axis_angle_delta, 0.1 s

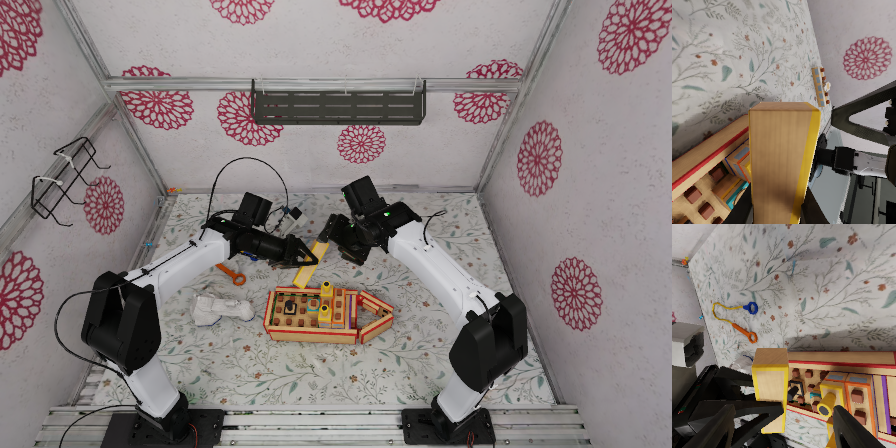R 343 -51 232, 34 50 -80, -24 -78 -59, 72. L 327 6 187, 0 -83 -56, -35 -53 78, 25. Camera -130 -65 890, 63 1 -77, 0 -100 -1

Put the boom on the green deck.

right position: 0.7 1.2 0.1; rotation: 0.74 -0.53 -0.43 2.1; gripper: 7.1
left position: 0.2 -0.1 0.3; rotation: -0.65 -0.63 -0.42 0.9; gripper: 0.0
